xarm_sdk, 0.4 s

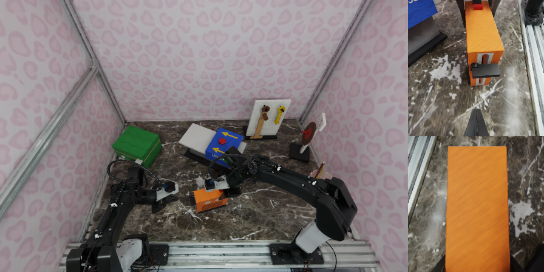R 209 -4 124, -9 49 -87, 96 26 5, 50. L 180 179 127, 15 -81 -57, -99 -17 -2, 0. Camera -111 64 887, 64 -1 -77, -1 -100 0
right.set_servo_cartesian([209.2, -4.2, 124.4, 176.9, -29.9, 106.8])
right.set_gripper_position(464)
left.set_servo_cartesian([179.6, 178.6, 127.3, -178.3, -55.2, -81.7])
left.set_gripper_position(0)

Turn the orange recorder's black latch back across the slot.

right.set_servo_cartesian([202.7, -5.4, 123.8, 178.7, -30.3, 106.1])
right.set_gripper_position(72)
left.set_servo_cartesian([179.6, 178.6, 127.3, -178.5, -55.2, -81.5])
